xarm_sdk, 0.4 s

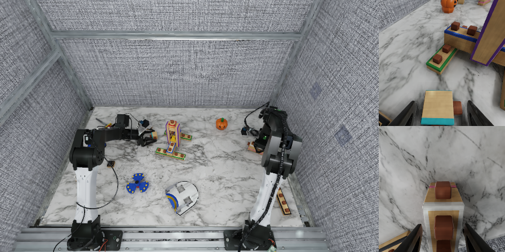R 419 -435 39, 1 0 -100, 88 -47 1, 54. L 506 135 20, 25 -87 -43, -96 -27 -2, 64. Camera -128 -60 869, 64 -1 -77, 0 -100 1
right.set_servo_cartesian([419.2, -435.1, 39.4, 179.7, 0.0, 62.1])
right.set_gripper_position(488)
left.set_servo_cartesian([505.9, 135.1, 19.7, -177.9, -64.5, -76.4])
left.set_gripper_position(588)

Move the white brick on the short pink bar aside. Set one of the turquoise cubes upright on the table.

right.set_servo_cartesian([419.1, -435.0, 38.5, 179.8, 0.0, 61.9])
right.set_gripper_position(491)
left.set_servo_cartesian([504.0, 135.1, 19.7, -178.1, -64.4, -76.0])
left.set_gripper_position(592)
